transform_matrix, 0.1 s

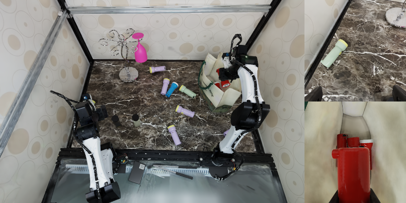R 423 -339 220, 38 2 -93, 13 -99 3, 34. L 206 377 201, 72 23 -65, 30 -95 0, 91. Camera -178 44 985, 49 3 -87, 3 -100 -2
right matrix: 0.916 0.133 0.379 0.423 0.135 -0.991 0.021 -0.339 0.379 0.032 -0.925 0.220; gripper: 0.034
left matrix: 0.621 0.303 0.723 0.206 0.198 -0.953 0.230 0.377 0.758 0.001 -0.652 0.201; gripper: 0.091

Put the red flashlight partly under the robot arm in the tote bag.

right matrix: 0.933 0.119 0.341 0.442 0.096 -0.992 0.082 -0.335 0.348 -0.044 -0.936 0.159; gripper: 0.000
left matrix: 0.621 0.302 0.723 0.206 0.197 -0.953 0.230 0.377 0.758 0.000 -0.652 0.201; gripper: 0.092
